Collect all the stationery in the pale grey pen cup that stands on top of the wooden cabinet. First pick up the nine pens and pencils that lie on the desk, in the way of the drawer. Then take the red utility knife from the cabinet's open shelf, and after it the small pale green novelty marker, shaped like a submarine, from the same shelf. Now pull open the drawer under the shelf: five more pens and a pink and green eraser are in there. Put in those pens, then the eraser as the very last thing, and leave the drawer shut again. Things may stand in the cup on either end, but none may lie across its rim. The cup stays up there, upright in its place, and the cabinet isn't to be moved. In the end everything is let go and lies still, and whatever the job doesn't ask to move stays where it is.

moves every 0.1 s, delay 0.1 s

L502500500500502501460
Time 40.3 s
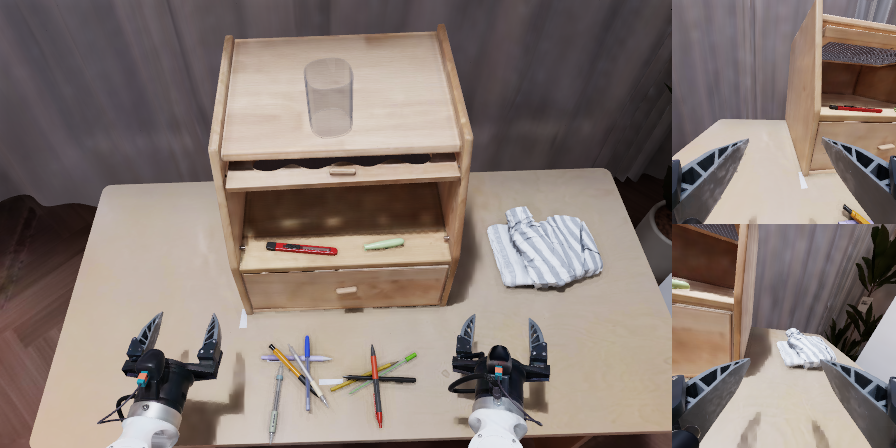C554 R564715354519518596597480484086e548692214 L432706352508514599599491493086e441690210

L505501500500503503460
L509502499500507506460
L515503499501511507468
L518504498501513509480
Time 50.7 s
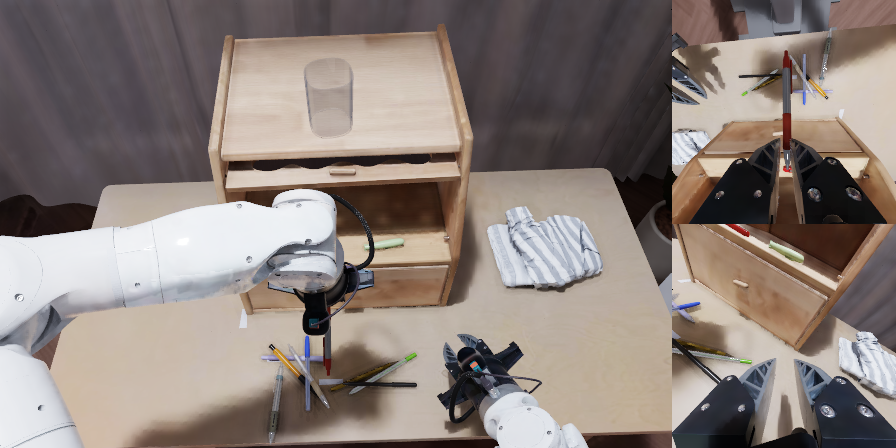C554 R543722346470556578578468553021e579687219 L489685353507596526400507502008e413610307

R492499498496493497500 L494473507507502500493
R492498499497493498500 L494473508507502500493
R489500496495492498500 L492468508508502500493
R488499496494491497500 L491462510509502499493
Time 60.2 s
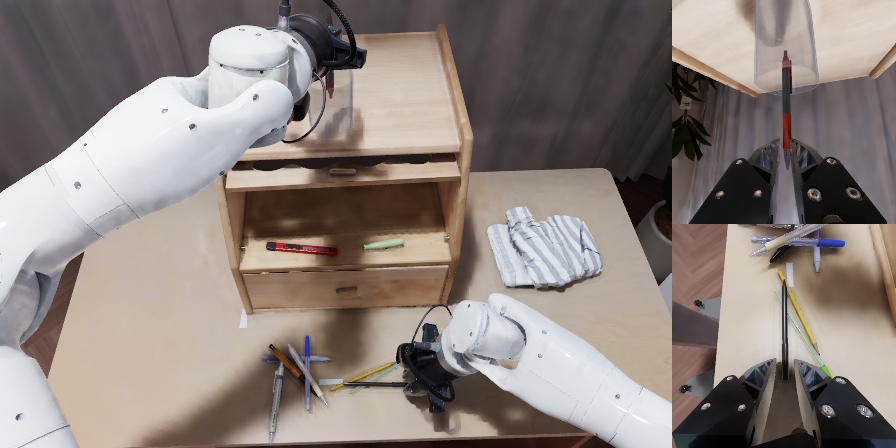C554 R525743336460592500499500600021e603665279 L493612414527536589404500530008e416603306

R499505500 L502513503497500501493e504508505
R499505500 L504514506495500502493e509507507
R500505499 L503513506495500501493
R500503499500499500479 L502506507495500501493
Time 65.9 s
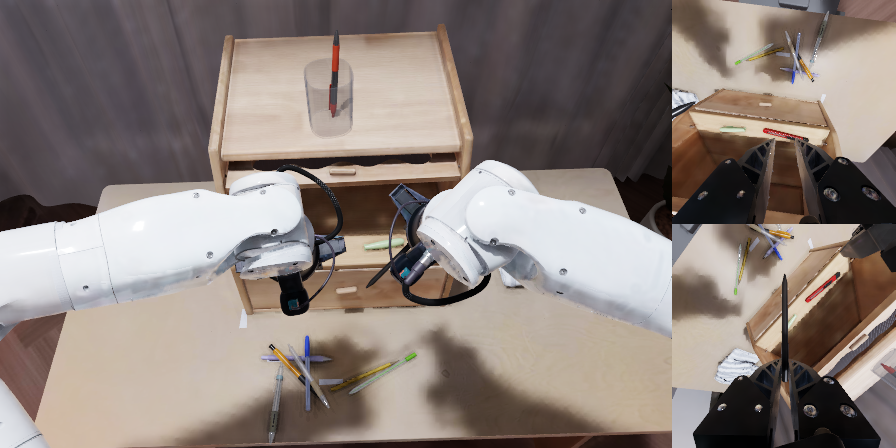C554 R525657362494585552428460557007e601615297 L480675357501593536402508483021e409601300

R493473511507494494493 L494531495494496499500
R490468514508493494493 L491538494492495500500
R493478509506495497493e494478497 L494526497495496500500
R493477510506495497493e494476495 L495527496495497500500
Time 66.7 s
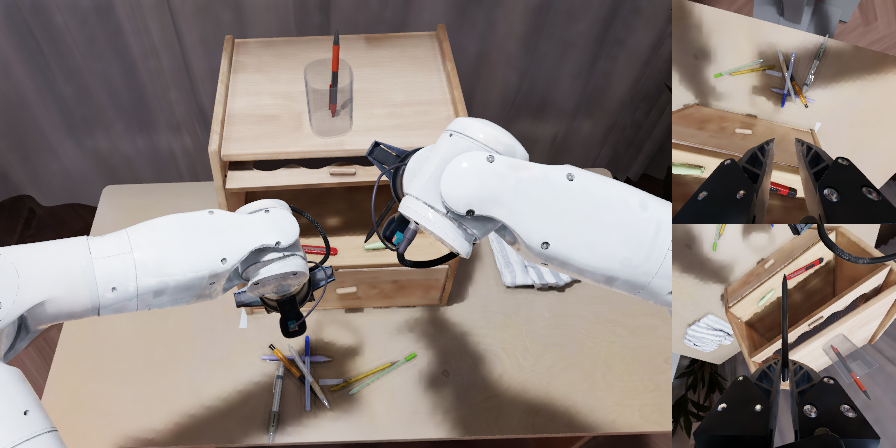C554 R520638371495575566415462537007e595601297 L475698353499598520404505472021e410610305

R489472512507493495493e490478495 L497533497493495500500
R490466514508493494493 L496539495492495500500
R493478510506496496493 L497526497495497500500
R491478510506495496493 L498523498495497500500
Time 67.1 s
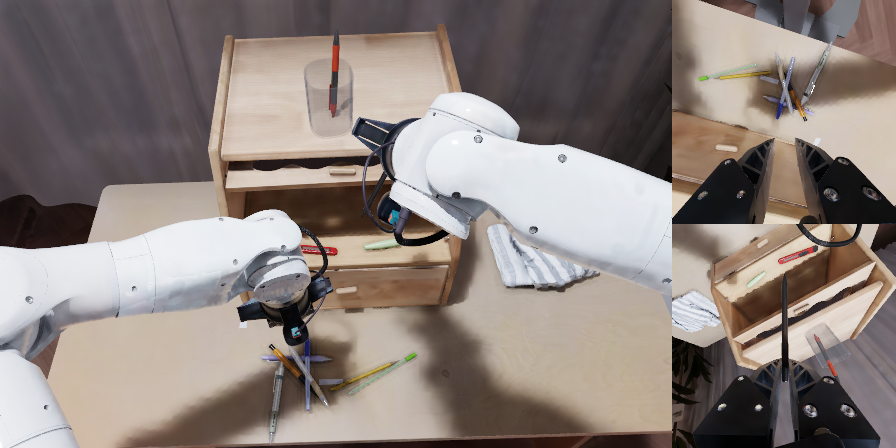C554 R516628376494569572410466526007e592595296 L474711352499599512406503466021e412616308

R489472512507493495493 L501526499495496499500
R488466514508493494493e490483496 L501530497494496500500
R487466515509492494493e489483496 L501523498495497500500
R488466515509492494493 L501516499497498500500e503515503
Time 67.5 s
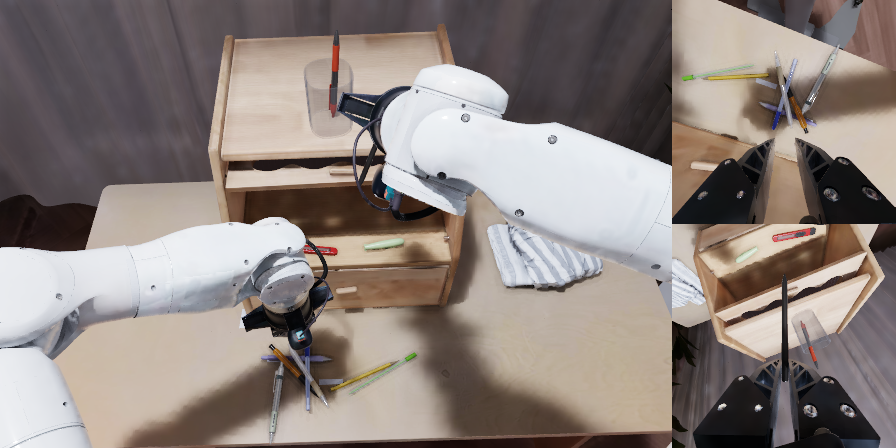C554 R511615382491560579405472511007e588591296 L474721351499600504408501461021e415621310

R489468514508493494493 L500512499e501513502
R487470517509492494493 L501507499
R485472520509492494493 L500502500
R487476520508493494493
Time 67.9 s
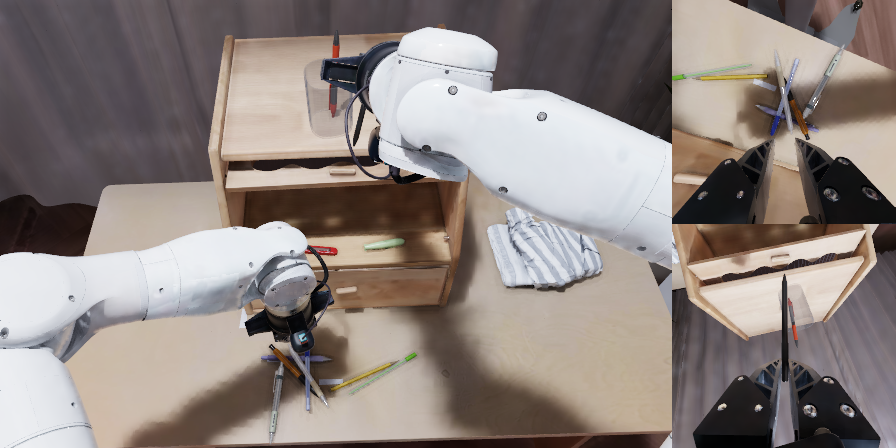C554 R507605389488552584402479498007e584588296 L474724351499600503408500460021e415624311

R486480523508493494493
R486483526508492494493
R486487525507493494493
R492492515504497497493
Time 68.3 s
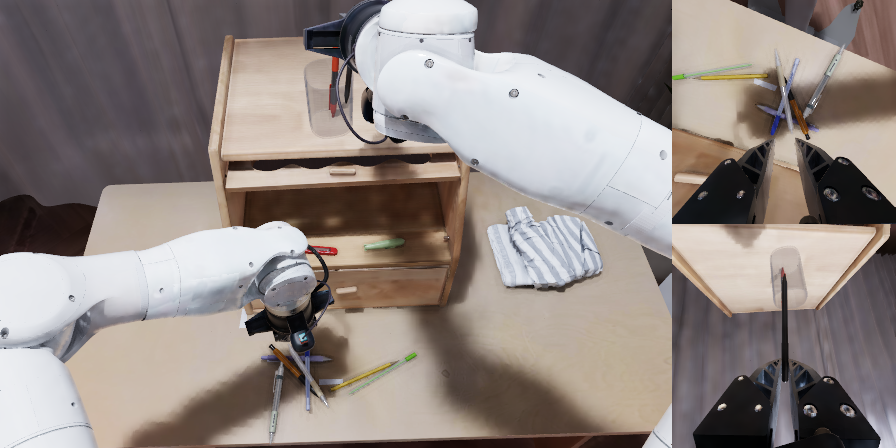C554 R501597399482543589402489485007e579587298 L474724351499600503408500460021e415624311

R493495512503497498493
R492494513504496497493
R493495513503496497493
R493496511503497498493e494505507
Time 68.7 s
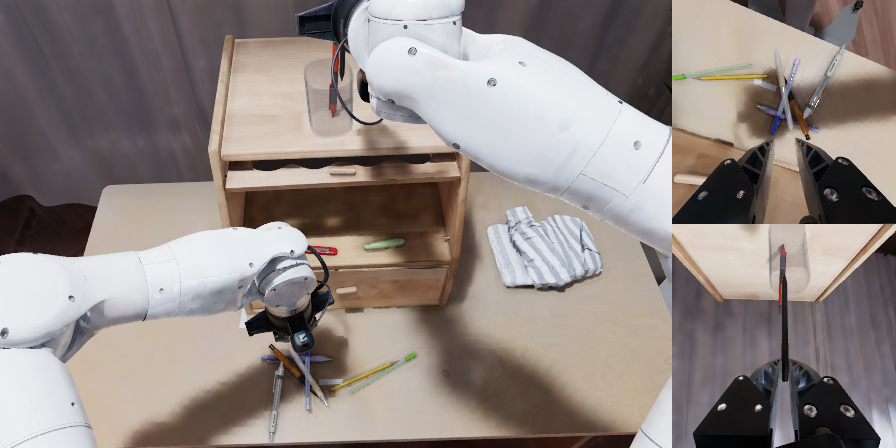C554 R498594405479539590402495480007e576587301 L474724351499600503408500460021e415624311

R495496509502498499493e496505507
R494498505501498499493
R495495505502498499493
R495496505
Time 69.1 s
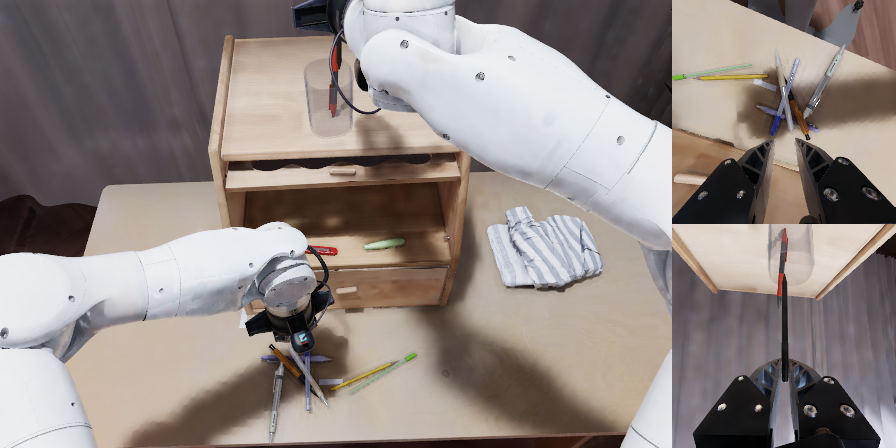C554 R496593408478536591403498477007e574588303 L474724351499600503408500460021e415624311

R496498506501498499493
R496498506502498499493
R498499503
hold
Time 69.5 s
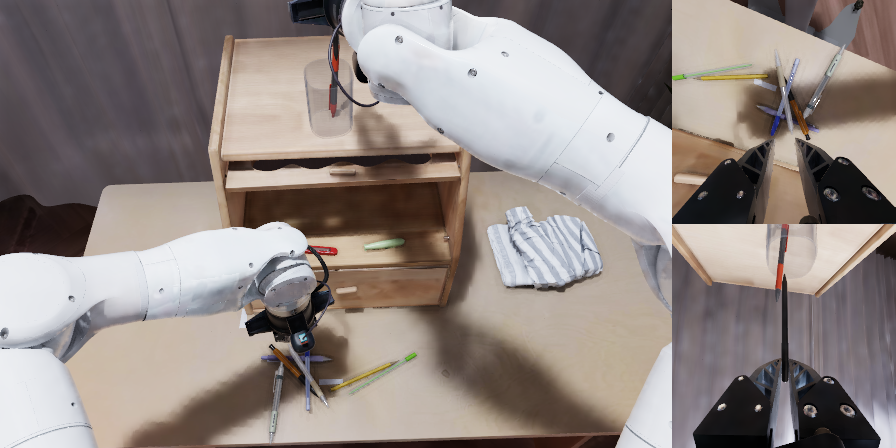C554 R495592411476535591403500474007e572588303 L474724351499600503408500460021e415625311

R499499499
R499499499
R499499499
R499499499
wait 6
L500502500499498499500
L500505500498497499500
L499509499496494499500
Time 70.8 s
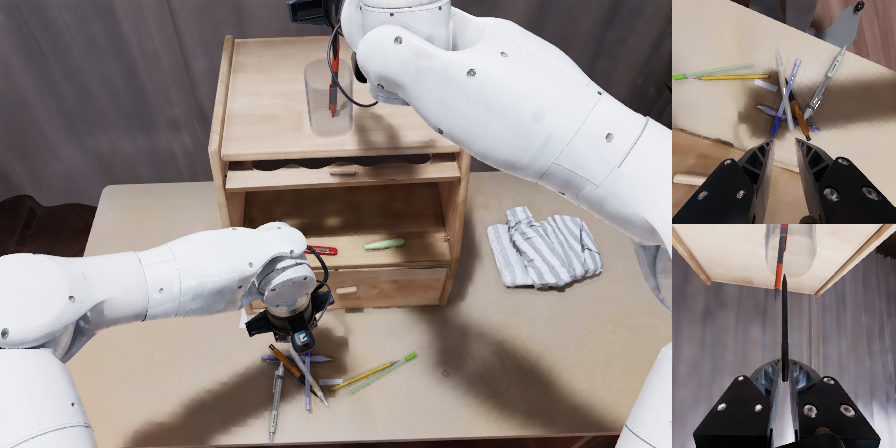C554 R495592410476534591403500474007e572588303 L474725351500600502409500458021e415625311

L499511498496493498500
L499509499497495498500
L499507499498495499494
L499506499498495499494
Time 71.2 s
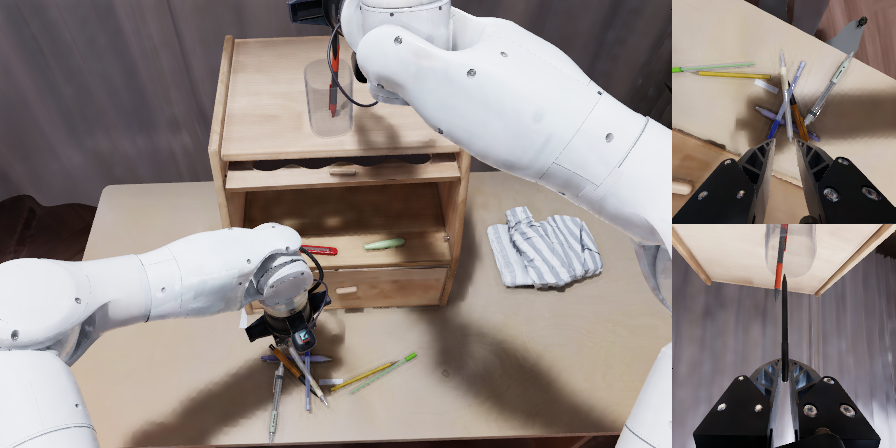C554 R495592410476534591403500474007e572588303 L474728350502600498412500452020e416628311

L499507498497496499500
L499507499497496499500
L500506500498496499500
L500505499498496499500
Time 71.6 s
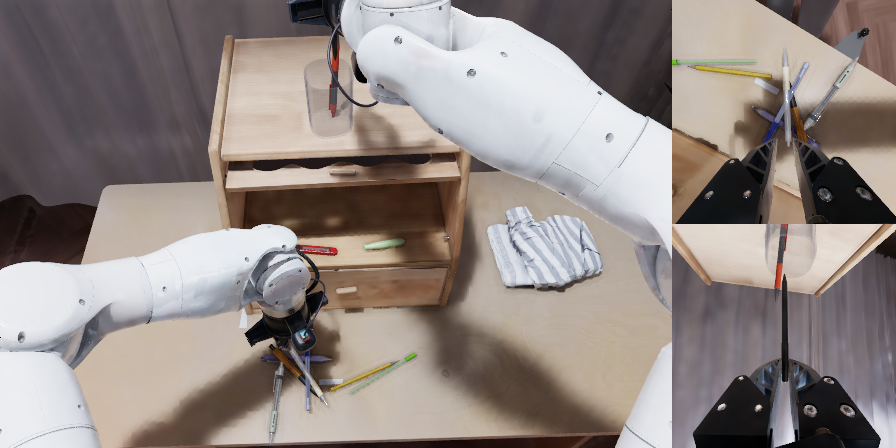C554 R495592410476534591403500474007e572588303 L474731350503600495416500446016e416630311

L500503499
hold
hold
hold
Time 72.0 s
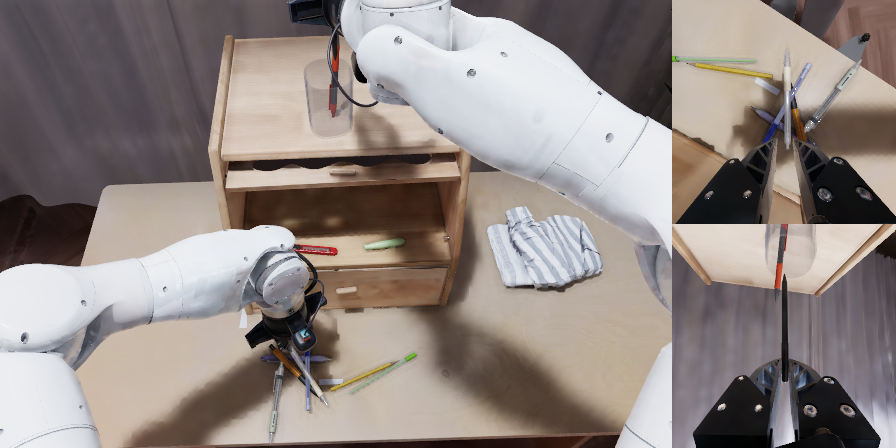C554 R495592410476534591403500474007e572589304 L473732350504600493417500444016e416631311

R500509500 L500505502
R500519500 L499510503
R501532501 L498515502501500500500
R502538501 L497517502
R502534500 L497515501
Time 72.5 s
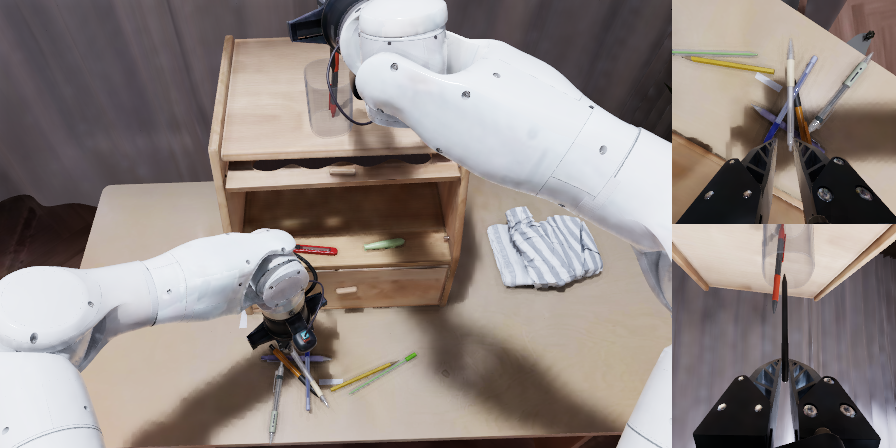C554 R494601410475533591403499474007e574591305 L473737351505600494417501444016e417633312

R502534501 L497511501
R502533501 L498509500
R502534501e506517507 L499508499500500501500
R502520501e504512505 L499505499
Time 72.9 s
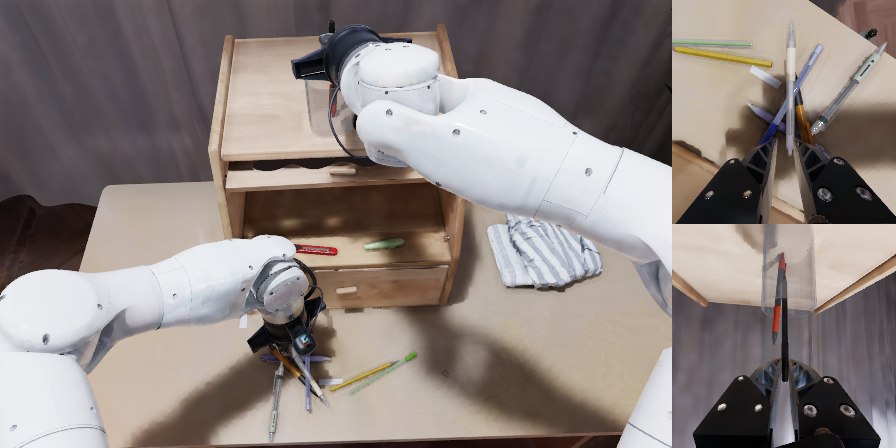C554 R494613410476534591403500474007e577596306 L473741351505600494417501444016e418635312

R502515503497500502493 L499504500
R504513505497500503493 L499505501
R505515507496501502493 L499505500
R506510508495501502493 L498503499500500501484
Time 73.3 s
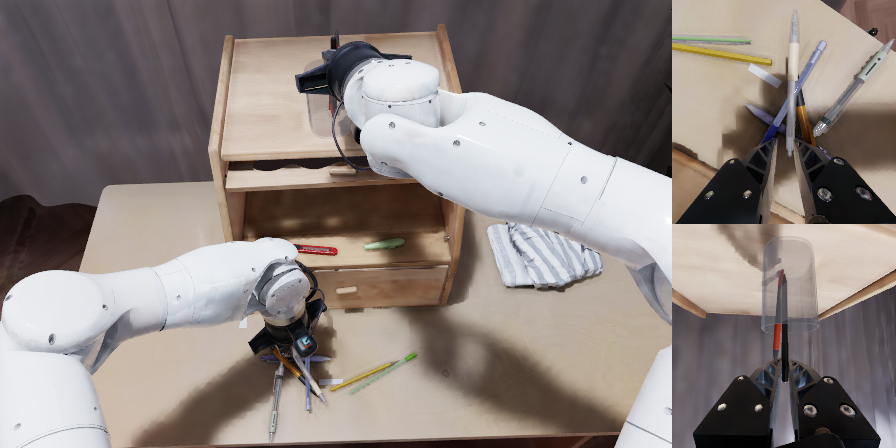C554 R495618412475537590403496474007e577599308 L473742351504600494418500443016e418636312

R505505508495500503493 L499501499500501500484
R504502508496500503493 L499501499500501500493
R504502508496500503493 L499501499500500500493
R502502505497500501493 L498501499500500501493
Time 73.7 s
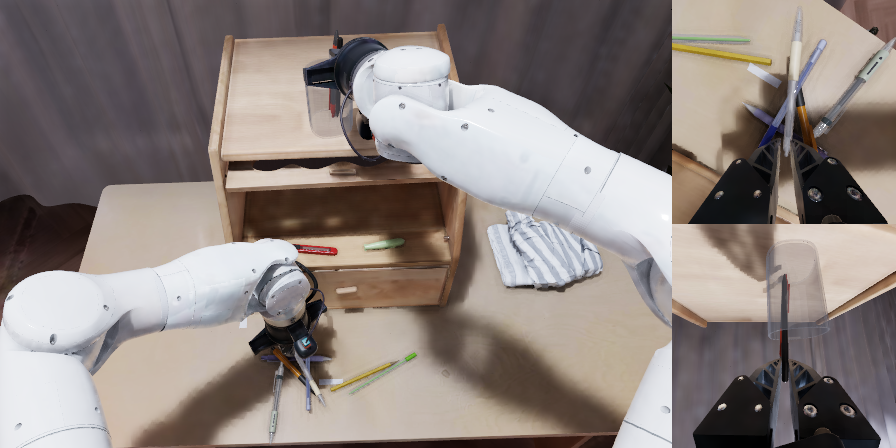C554 R496620414473541587404491474007e577600308 L473742351505600495417501444008e418636312

R502502505497500501493
R502503505496500502493
R503502505497500502493
R501501503499500501514
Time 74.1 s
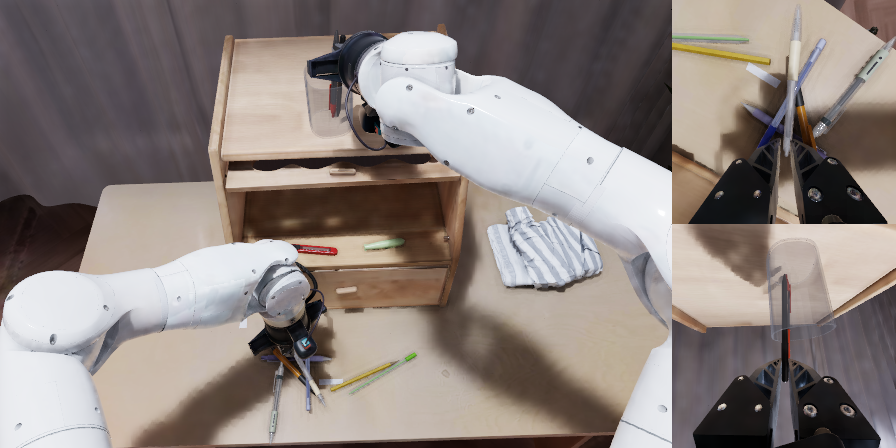C554 R497620416472544585404488475007e576600309 L473743351504600495417500444008e418636312

R500501501499500500509
R500502501499500500505
hold
hold
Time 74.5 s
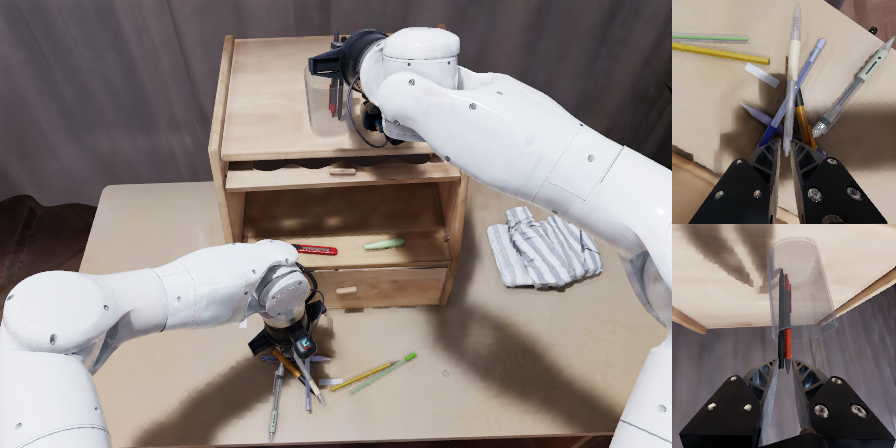C554 R498620416472545585404487475016e576600309 L473743351504600494417500444008e418636312

hold
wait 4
R500497499 L501496501
R501494498 L501492501
R504488491499501501500 L502480501502500499493
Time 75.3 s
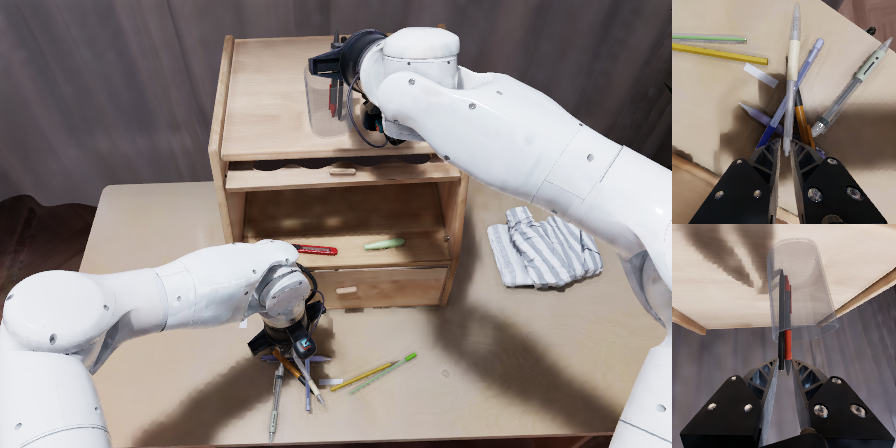C554 R497620416472546584404487474016e577600308 L472742351503600494417499444008e418635312

R508485484497503501500 L503471501503501499493
R511489477495504502500 L506465502506502500493
R513494473494505503500 L508463501508503500493
R513497475494505502500 L508466500508503500493
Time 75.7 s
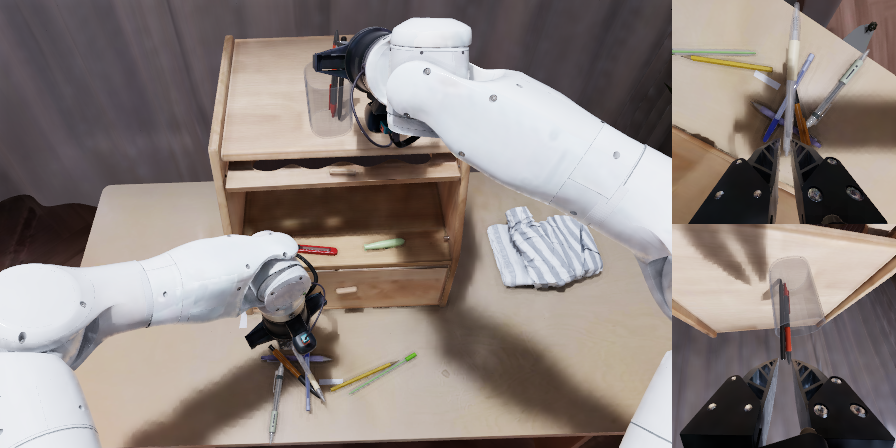C554 R501617409475550583403484480016e579598306 L473731351502600500416502445008e415629311

R512502473493505503500 L508466501509503500493
R512508471492506503500 L508464501510504501493e490487493
R513511470491506503500 L509461502511505501493e490488493
R508506480494503502500e510505496 L508475500507503499493
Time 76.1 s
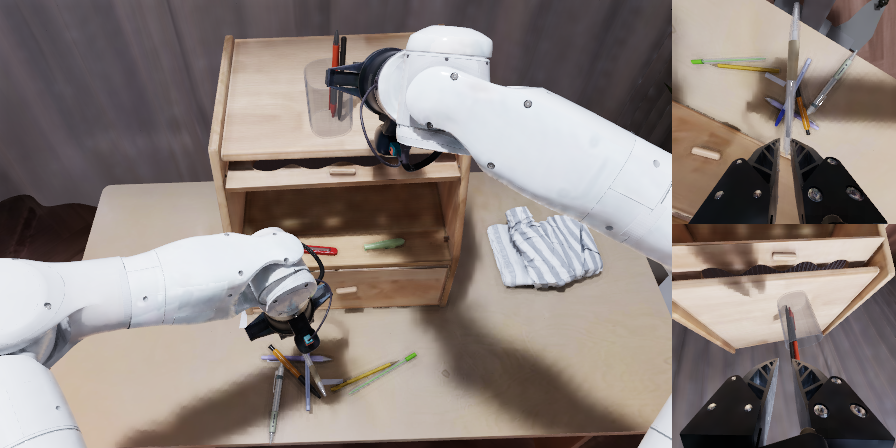C554 R506620398479559578403478491016e585597302 L475717351500599514414507450008e411623308

R508508481495504502500e510507497 L506474502508503500493
R509517474492506503500 L505468504510504501493
R510520470491506504500 L507461505512505500493
R507512481494504502500 L505474503508503500493
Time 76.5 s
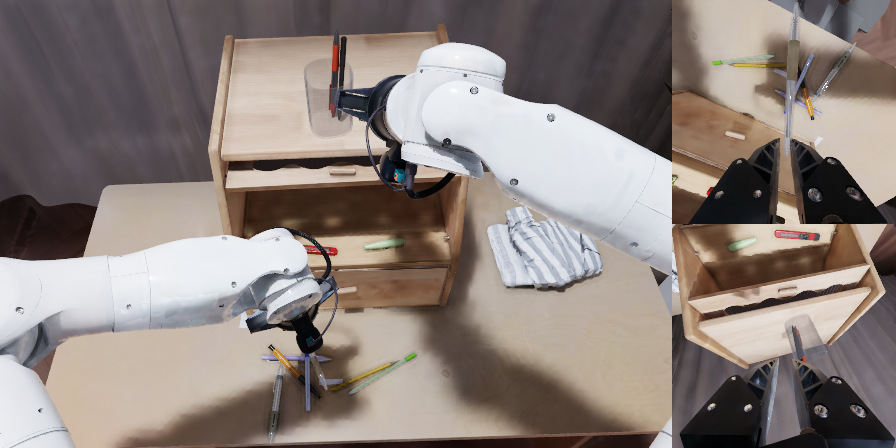C554 R510626387482567572404473502016e589598300 L478704352500596528411513457008e409617306

R507514482494504502500 L505474503507502500493
R507519478492506503500 L504468505510503501493
R509524475491506503500 L505461508512504501493
R505516483494504502500 L504474504507503500493
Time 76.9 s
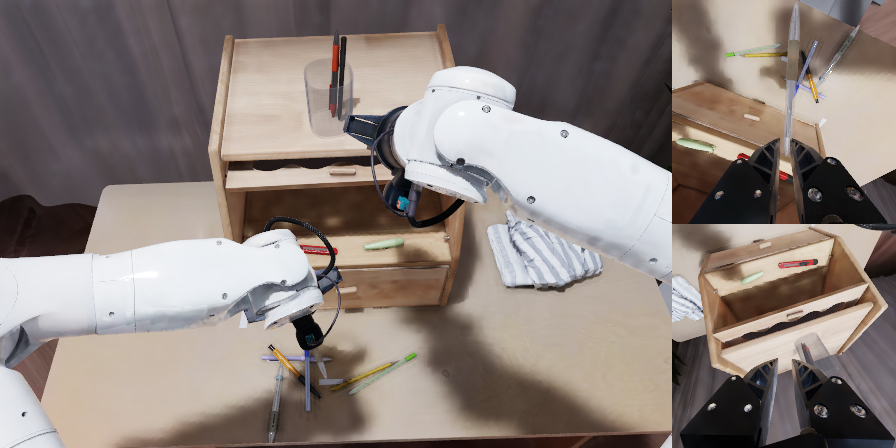C554 R512632380485573566405470511016e592600299 L479694354499592538409515461008e408612304

R505519485494504502500 L504473505508503500493
R505526482492506503500 L504467506510504501493
R506531480490506503500e504500496 L505461506512505501493
R504522486493504502500e502495495 L503474504508503500493
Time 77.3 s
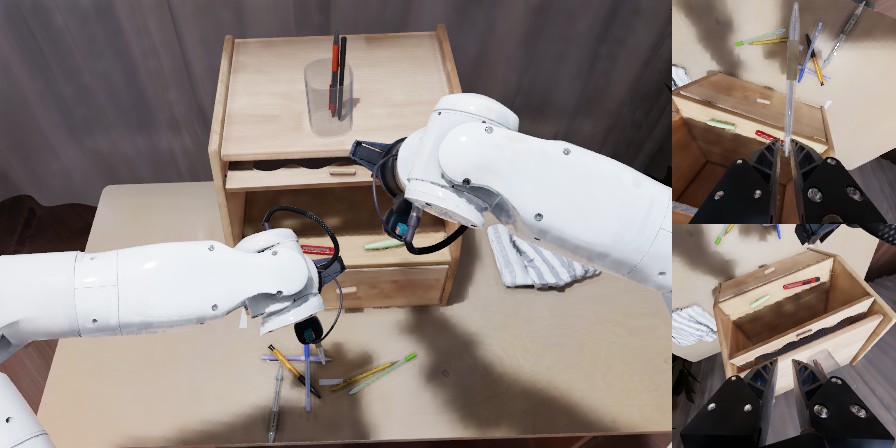C554 R514641373486579559408468521016e594601298 L480682356500587550407518468008e407607301

R504520488494505501500 L504474504508503500493
R504527485492506502500 L504467506510503501493
R504534482490506503500 L505461507512504501493
R504523487493504502500 L503474505508503500493
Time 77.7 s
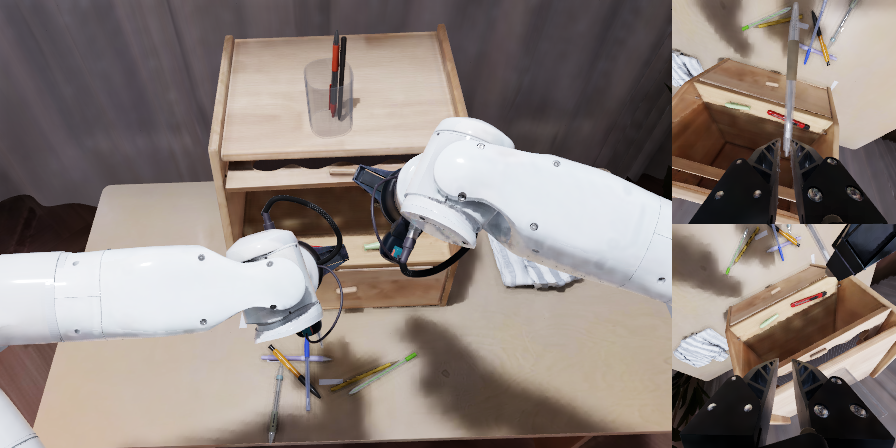C554 R515651367487585551411468531016e595602297 L481670358501579561405520475008e406602299

R504523488493504502500 L503474506508503501493e500485491
R505530486491506503500 L504468510510504501493e501483490
R506536485490507503500e503506500 L505462512512505501493
R504523490493504502500e502501499 L503476507507503501493
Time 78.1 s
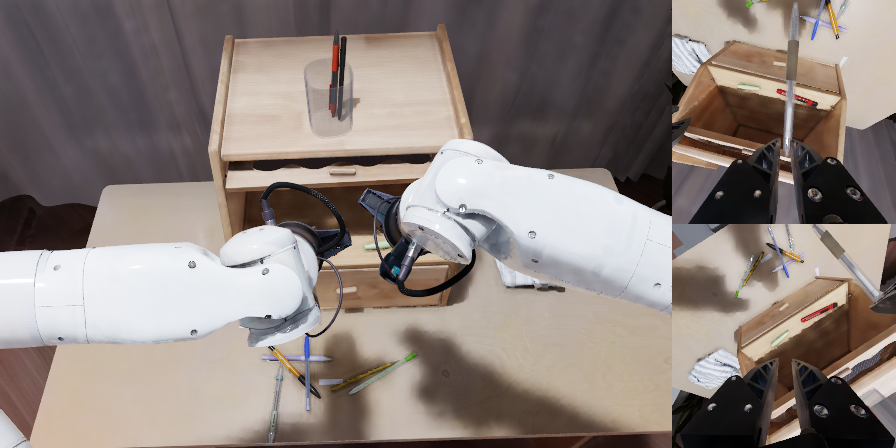C554 R516664361487590541415468543016e596605298 L482656362503569572404521484008e406597295

R506523492494504502500 L504477509507503500493
R507529492492506503500 L504470514510504501493
R509537489489507503500 L504464517512504501493
R506524494493504502500 L503475511508502500493
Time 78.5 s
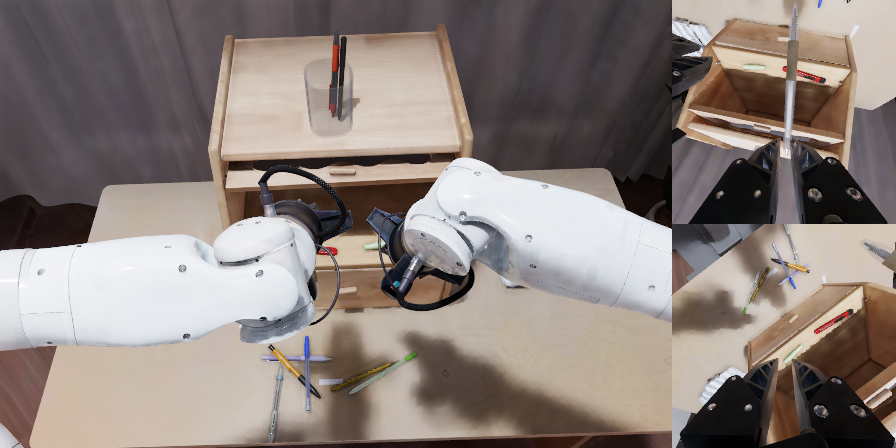C554 R518673358486593533419470551016e597608298 L483648366505561579403521490008e405595293

R507524496494505502500 L503476511507503500493
R508530495492506503500 L504470516510504501493
R510537493489507503500 L504465518512504500493
R507525496493505502500 L503477512507503500493
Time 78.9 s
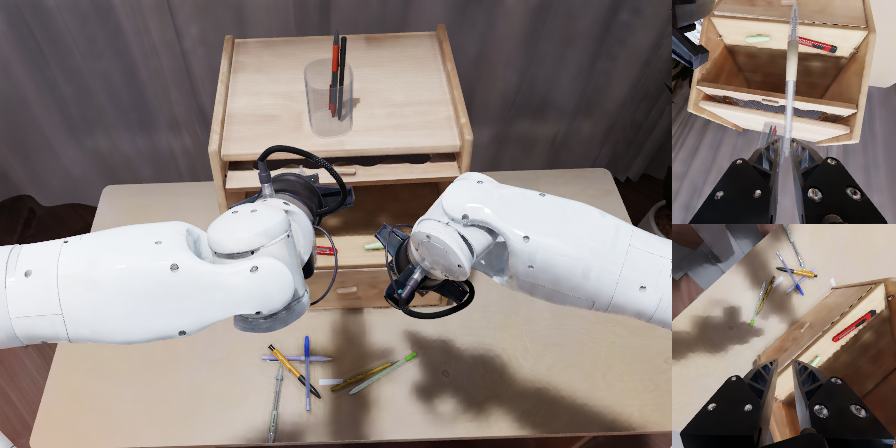C554 R521684356485596524424473559016e598612299 L484636372508550586402520497008e405593291

R508525496493505502500 L502478512507502501493
R509530495491506503500 L503470516510504501493
R511537493490507503500 L504466517511505501493
R507525495494505502500 L501477512507502500493
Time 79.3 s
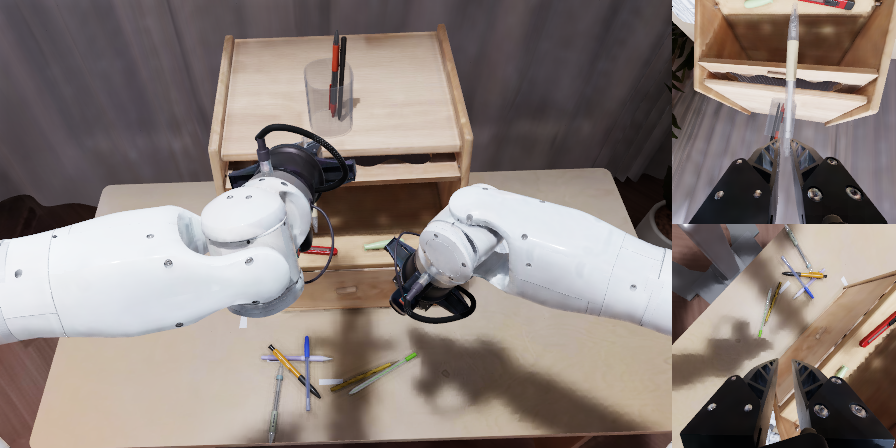C554 R524697354482598513431479569016e598618300 L485624378512537592402518506008e405592290

R507525495493505502500 L502478512508502500493
R508530495491506503500 L504471516510504501493
R510537494490507503500e502523501 L503467518511504501493
R507525495493505502500e502518500 L501477512507502501493e499504502
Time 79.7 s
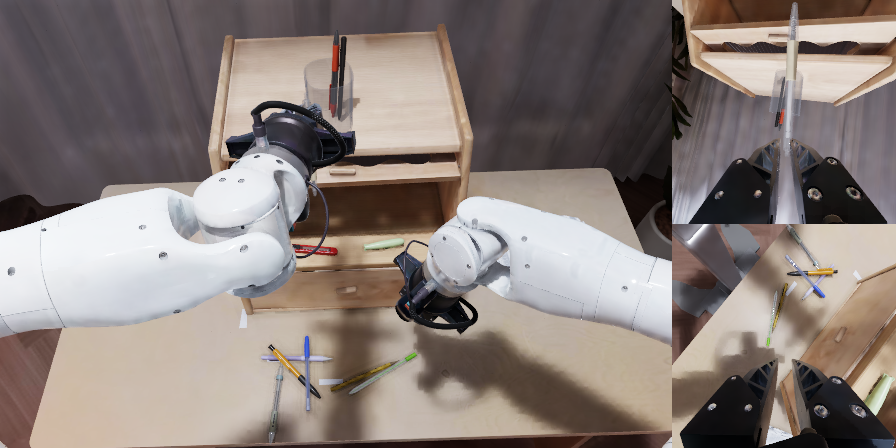C554 R526709352479598503437484576016e599623301 L486613384516525596402515512008e405592290

R505525496493505502500 L502480513507503501493e499506504
R504530497491506503500 L504475519510504501493
R504537495489507503500 L503472522511504501493
R503524496493505502500 L502484514506502500493
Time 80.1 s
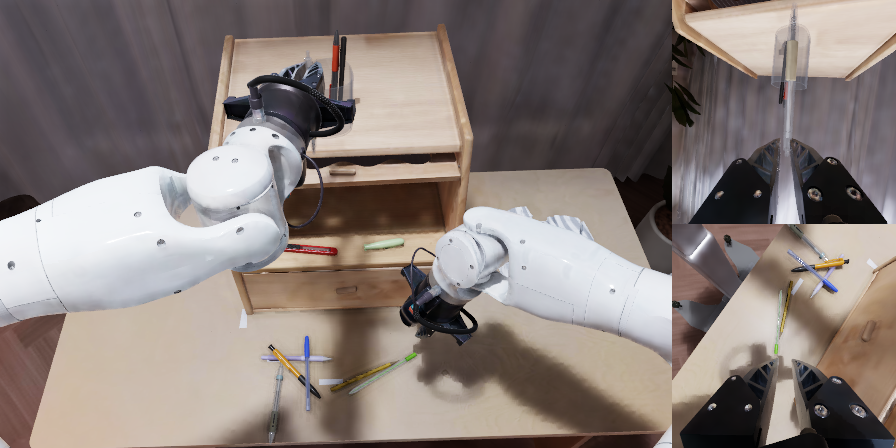C554 R527719351476597495443490581016e598629302 L487604390520514597402511518008e405592291

R501521497495504502500 L502487518506502500493
R499523498494504503500 L505483526510504501493
R500527497493505502500 L502483529510503501493
R500518498495503501500 L501491519506502501493
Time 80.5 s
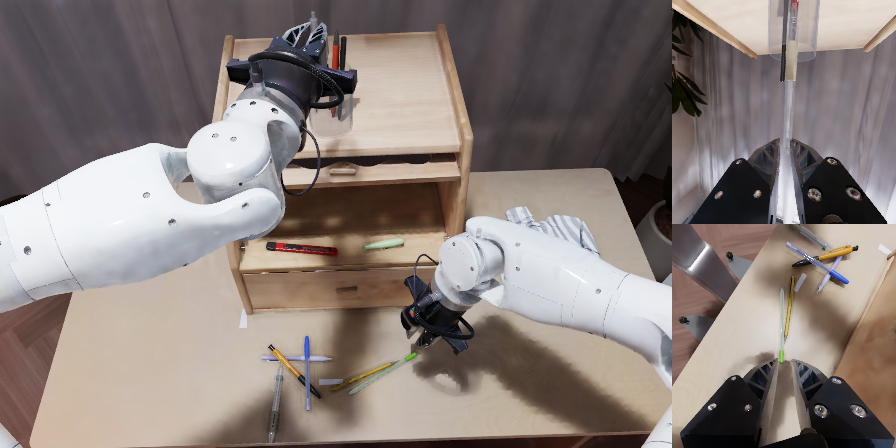C554 R528728350472595488448495586016e596634303 L489597398524502597403507524008e407593293

R500511499497501500500 L501493516505502501493e503508508
R500507499498501500500 L503493518505502500493e504509510
R499507498498501501500e499508500 L502495517505502500493
R500506499498501501500e499508500 L502494513504502500493
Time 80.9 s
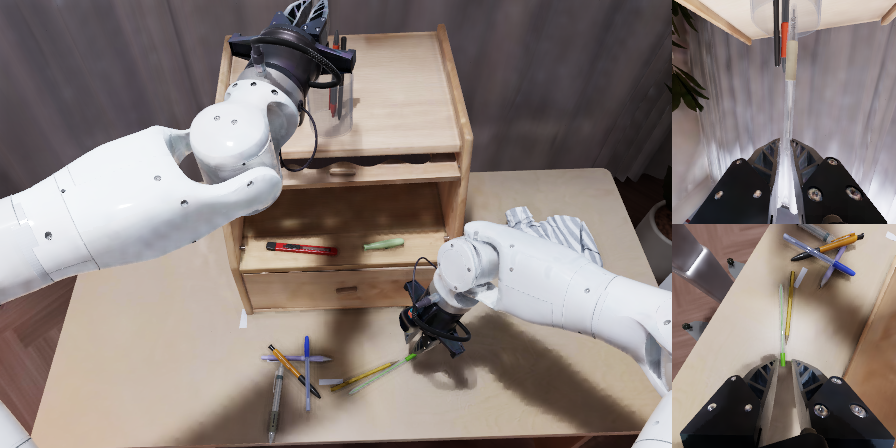C554 R527733350470594485451499587016e594637305 L490593406527493596404503528008e409596297

R500504499 L501497511503501500493
R500503499499501500500 L501497509
L501498508502501500493
L501497507
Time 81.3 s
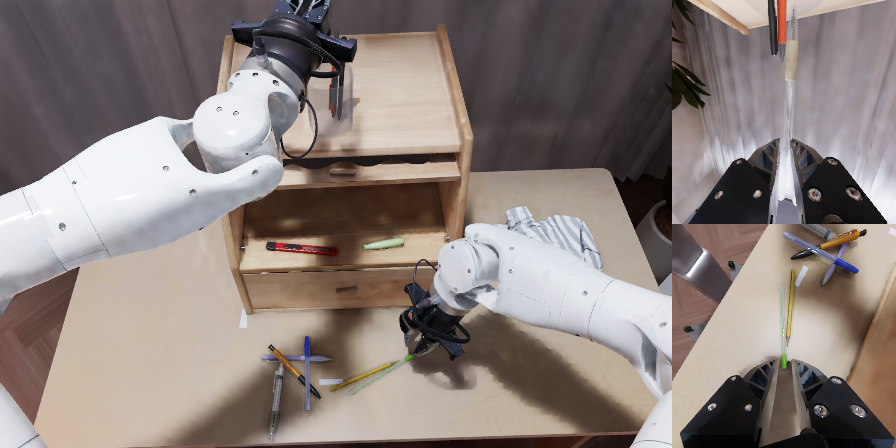C554 R527734350470594484451500587016e593639305 L490592410528489595404501529008e410596299

L501499507502501500493
L501498507502501500493
L500499506
L501499503
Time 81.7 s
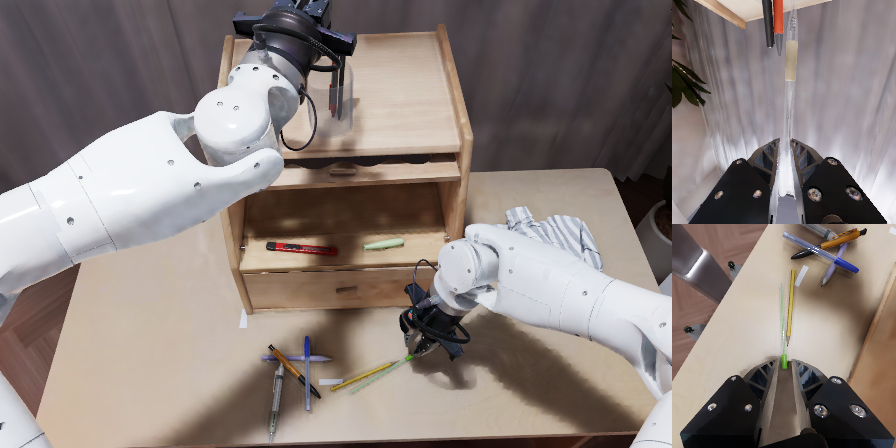C554 R527734350470594484452500587016e593639305 L490591412529487595404500529008e411597300

hold
hold
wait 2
R499505500 L501508502498501499493
R498510499500502500500 L501517505495501498493
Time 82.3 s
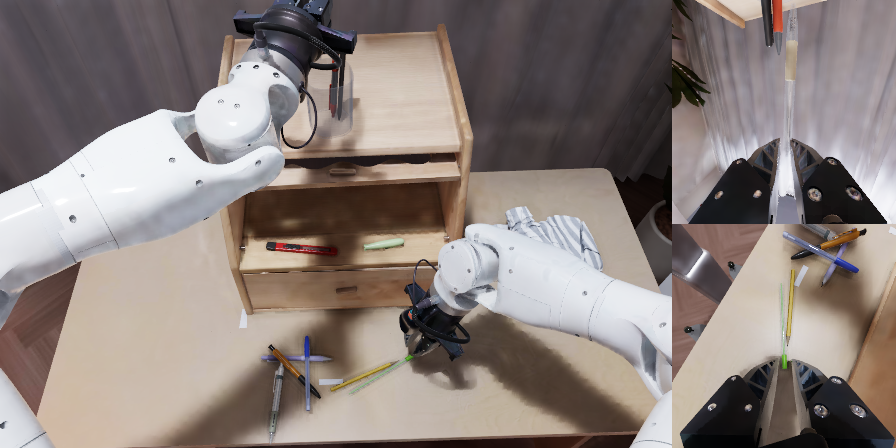C554 R527735350470594484452500588016e593640305 L491592413530488595405501530008e412598300

R498516498 L500529505495500498493
R499518497499502500500 L501534503496500499493
R500515497 L501531502497500500493
R500512498 L500530501
